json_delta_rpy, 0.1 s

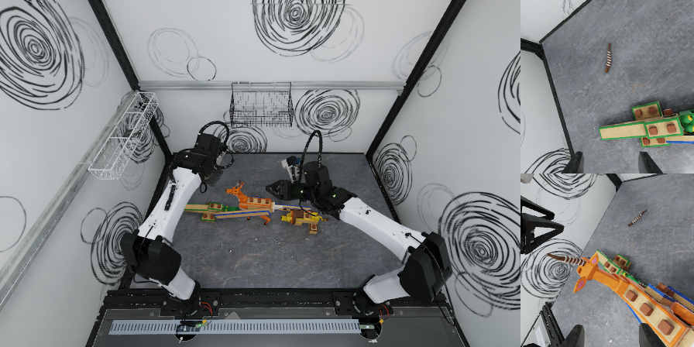R 324 16 257, 40 81 -43, 49 -58 -64, 40. L 387 258 261, 56 18 -81, -36 -83 -43, 39. Camera -126 65 886, 64 -1 -77, 0 -100 1

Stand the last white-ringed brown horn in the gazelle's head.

{"right": {"grip": 0.45}, "left": {"position": {"x": 18.9, "y": 7.4, "z": -12.8}, "rotation": {"roll": -0.8, "pitch": 2.2, "yaw": -0.1}, "grip": 0.43}}
